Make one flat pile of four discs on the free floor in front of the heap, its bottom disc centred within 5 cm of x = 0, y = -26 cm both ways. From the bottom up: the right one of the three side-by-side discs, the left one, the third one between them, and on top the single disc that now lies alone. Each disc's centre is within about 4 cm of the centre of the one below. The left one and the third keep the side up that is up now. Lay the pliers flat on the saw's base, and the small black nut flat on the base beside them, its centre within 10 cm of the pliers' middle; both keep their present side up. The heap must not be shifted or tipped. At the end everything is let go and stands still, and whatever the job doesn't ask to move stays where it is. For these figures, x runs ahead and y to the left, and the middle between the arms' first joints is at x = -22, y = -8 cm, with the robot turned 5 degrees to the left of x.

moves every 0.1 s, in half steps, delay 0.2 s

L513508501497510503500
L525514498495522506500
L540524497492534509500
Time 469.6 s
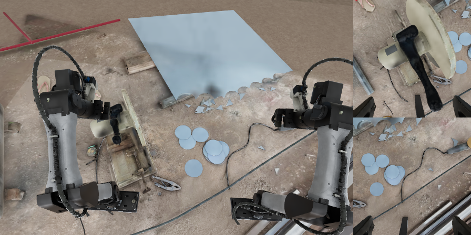C558 R606654347504587549600500493093 L427655355503589545600499496093

L548534494491544511500
L551538494489550512500
L551536494491552513500
L552534495494554513500
L552536495494554513500
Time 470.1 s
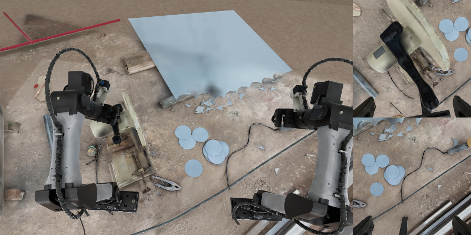C558 R606654347504587549600500493093 L435659354509591540596502474093

L552538495494554513500
L552536495495554512500
L552538495495554512500
L552540495495554512500
L553542494495556512500
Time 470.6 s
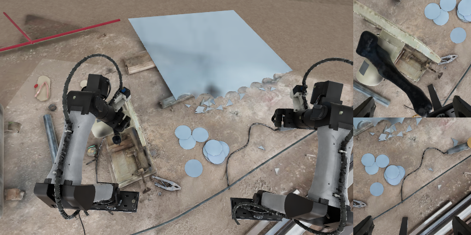C558 R606654347504587549600500493093 L446666353514594532582507443093

L553542494496556510500
L553544494498556511500
L553546494496554510500
L555550492496556510500
L553554491496554510500
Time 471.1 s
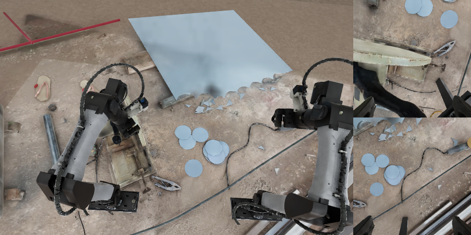C558 R606654347504587549600500493093 L457673351517596523557510418093

L553560491496554510500
L555564489496554510500
L550572491495552512500
L549576490495548512500
L535558493496536507500
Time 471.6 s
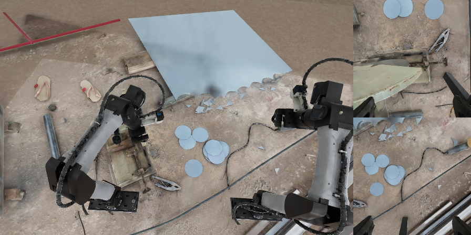C558 R606654347504587549600500493093 L469685349518597514526509404093

L531560492496530507500
L529566491493528508500
L532574485492528509500
L529584482489528509500
L526584483492524509500
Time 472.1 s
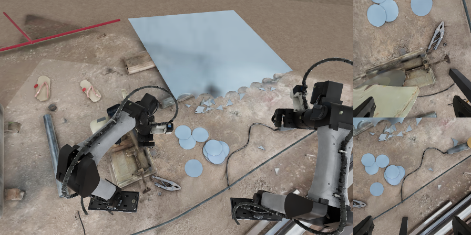C558 R606654347504587549600500493093 L476697347515599507504506400093

L524580484492522509500
L524582481492520506500
L521586482492518506500
L520590477492516506500
L513564482493512505500
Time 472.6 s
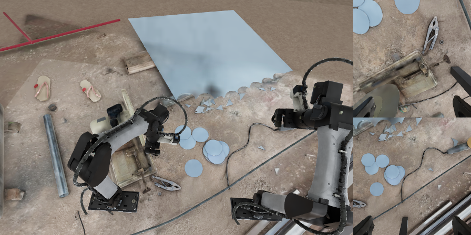C558 R606654347504587549600500493093 L482714344510599499490500401093

L513562482495510503500
L513568482495510503500
L512586474493512505500
L505570476493510505500
L507566477495508503500
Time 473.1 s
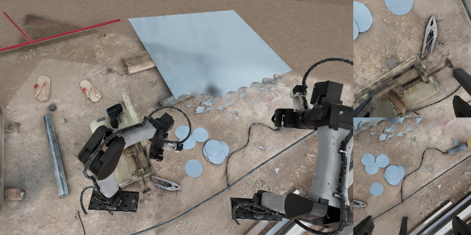C558 R606654347504587549600500493093 L485727341508600496483497401093

L510568479497508500500
L511586472496510502500
L504570471493508502500
L504568474494506500500
L507568477497506497500
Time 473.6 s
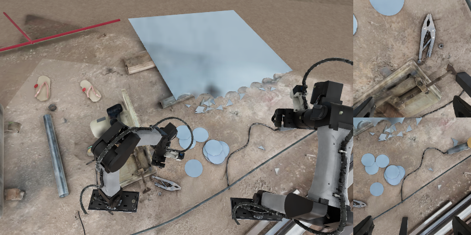C558 R606654347504587549600500493093 L487742337505600493478494403093

L508584470497506497500
L504568469494504498500
L507566471497504495500
L511568472499504492500
L509584465497504492500
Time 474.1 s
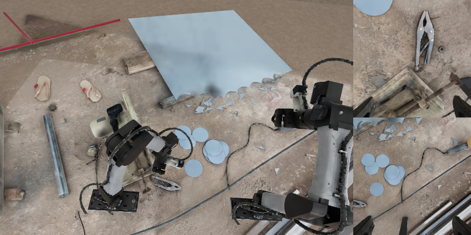C558 R606654347504587549600500493093 L487756333505600492474494404093

L503566466494502495500
L505564470497502492500
L509566471499502486500
L506574463498502487500
L501576459498502487500
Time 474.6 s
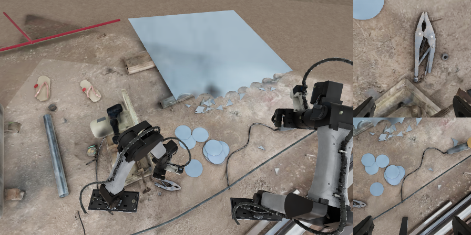C558 R606654347504587549600500493093 L488769329509599493472496404093

L508566467499502486500
L512554474502502483500
L511538481500502484500
L509532484498502490500
L506528487497500495500
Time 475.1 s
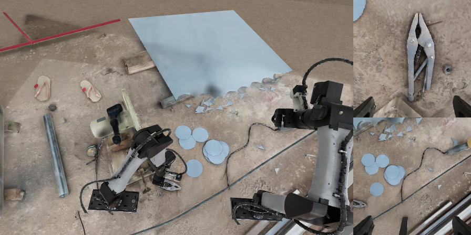C558 R606654347504587549600500493093 L488782324514599494470499405093

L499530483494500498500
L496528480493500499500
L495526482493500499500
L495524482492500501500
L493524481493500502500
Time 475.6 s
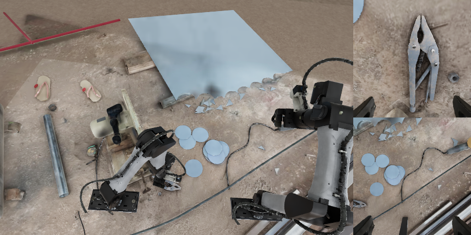C558 R606654347504587549600500493093 L489787324518598496470501405093

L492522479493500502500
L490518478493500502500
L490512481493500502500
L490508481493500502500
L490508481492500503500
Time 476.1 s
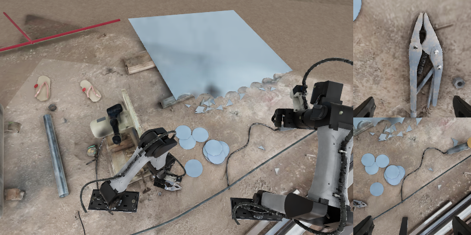C558 R606654347504587549600500493093 L489790324519598496470502405093

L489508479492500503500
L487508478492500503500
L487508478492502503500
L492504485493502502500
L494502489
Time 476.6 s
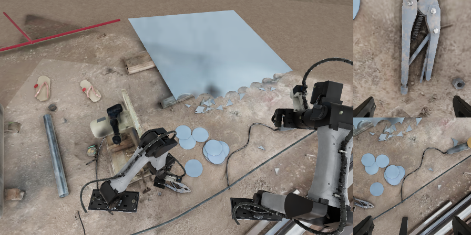C558 R606654347504587549600500493093 L489791323519598496470502405093

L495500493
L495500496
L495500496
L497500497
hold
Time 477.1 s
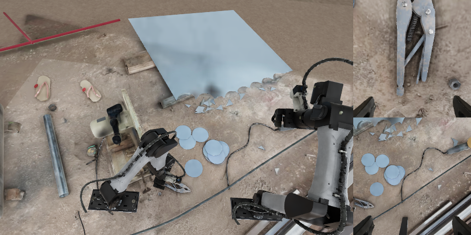C558 R606654347504587549600500493093 L489791322519598494470500405093

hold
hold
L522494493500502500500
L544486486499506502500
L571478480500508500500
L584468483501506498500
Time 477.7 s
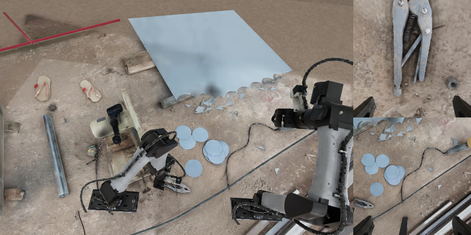C558 R606654347504587549600500493093 L489791320518598492468498405093

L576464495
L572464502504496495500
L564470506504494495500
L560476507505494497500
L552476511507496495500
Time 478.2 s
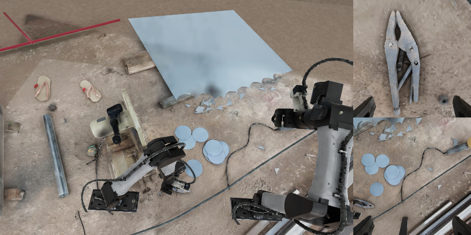C558 R606654347504587549600500493093 L501789314516598489461496408093

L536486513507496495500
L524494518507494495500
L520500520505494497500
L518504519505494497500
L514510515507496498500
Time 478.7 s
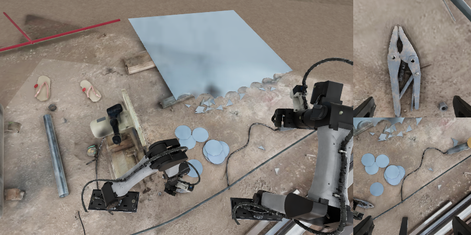C558 R606654347504587549600500493093 L505789313516598489461496408093

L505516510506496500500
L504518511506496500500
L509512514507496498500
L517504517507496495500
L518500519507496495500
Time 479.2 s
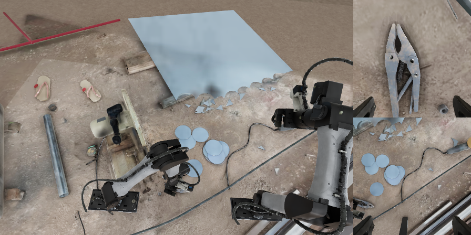C558 R606654347504587549600500493093 L504791313515598488461495408093

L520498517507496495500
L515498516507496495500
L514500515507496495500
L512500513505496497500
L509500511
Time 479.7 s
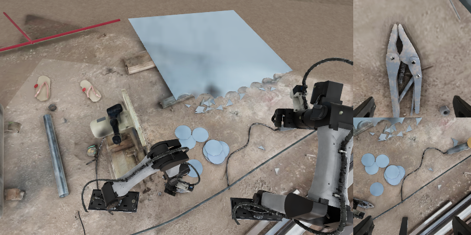C558 R606654347504587549600500493093 L505791313515598489462496408093

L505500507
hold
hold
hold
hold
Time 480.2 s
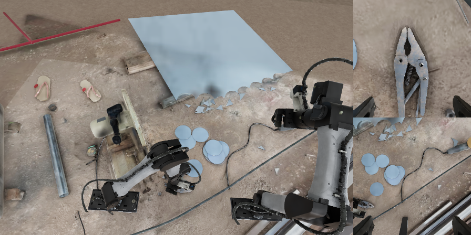C558 R606654347504587549600500493093 L507791315517598492463499407093

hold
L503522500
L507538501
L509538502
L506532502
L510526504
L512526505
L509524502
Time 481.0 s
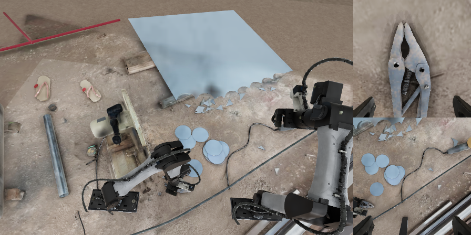C558 R606654347504587549600500493093 L506798315515598491463497407093

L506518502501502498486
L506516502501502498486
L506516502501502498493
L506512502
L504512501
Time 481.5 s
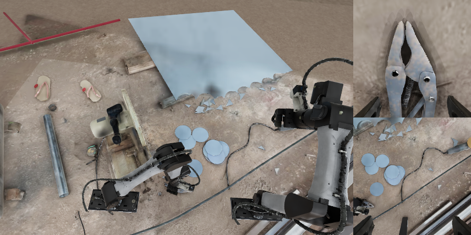C558 R606654347504587549600500493093 L507803315516598491463498407080

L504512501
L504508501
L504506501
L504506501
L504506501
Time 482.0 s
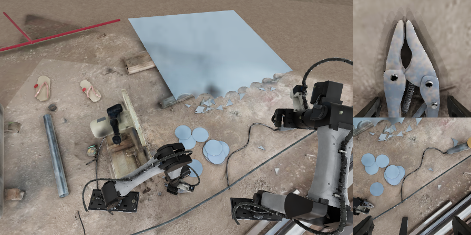C558 R606654347504587549600500493093 L507804315516598491463498407080

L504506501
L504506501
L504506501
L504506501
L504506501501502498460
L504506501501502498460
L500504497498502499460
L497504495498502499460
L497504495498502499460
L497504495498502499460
